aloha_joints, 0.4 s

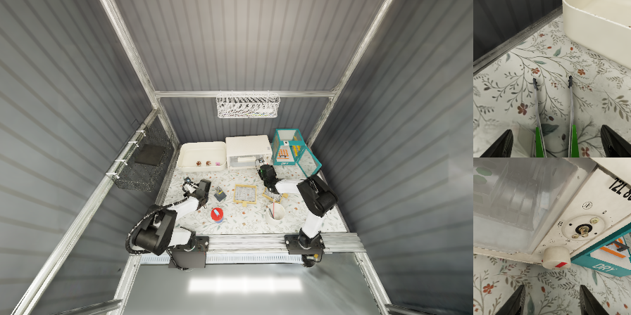R joints 31 104 47 25 35 -10, 435 -158 96, 89 -14 -44, 8 -89 45, 53. L joints -19 77 25 -3 -47 -47, 292 336 69, 60 57 -57, 69 -73 -1, 80. Camera -115 49 882, 63 0 -77, -1 -100 -1
[-0.323, 1.347, 0.437, -0.057, -0.822, -0.817, 0.86, 0.534, 1.822, 0.828, 0.441, 0.615, -0.178, 0.57]

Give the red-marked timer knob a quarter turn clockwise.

[-0.322, 1.372, 0.401, 0.010, -0.841, -0.826, 0.86, 0.535, 1.833, 0.846, 0.448, 0.639, -0.184, 0.58]
